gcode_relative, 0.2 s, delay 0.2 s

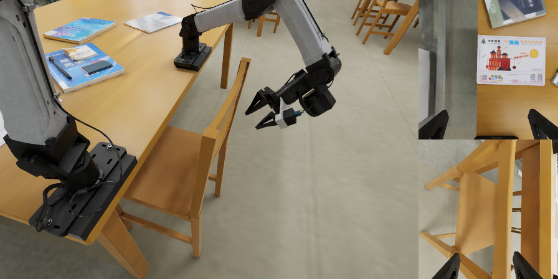R -295 -63 -37, 66 46 -60, 66 4 75, 62. L 272 358 310, 45 0 -89, 2 -100 1, 95. Camera -289 466 391, 17 -67 -72, -96 -28 3

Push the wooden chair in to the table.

T1 G91 G1 X14.2 Y-2.8 Z-5.4 A0.1 B-1.6 C-0.1 S62.1
